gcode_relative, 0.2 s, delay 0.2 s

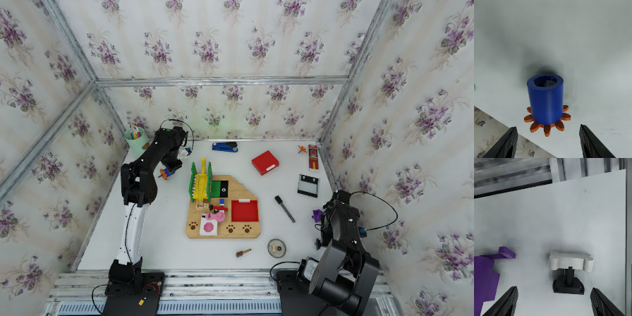R 152 -424 65, 1 -21 -98, -98 17 -5, 72. L 488 275 77, 7 35 -93, -70 -65 -30, 61. Camera -127 -60 887, 64 -1 -77, -1 -100 0

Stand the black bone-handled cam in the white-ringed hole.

T1 G91 G1 X1.0 Y-0.1 Z0.1 A-0.5 B-0.1 C0.0 S71.5
T2 G91 G1 X0.3 Y0.3 Z0.3 A0.0 B0.0 C0.0 S62.2
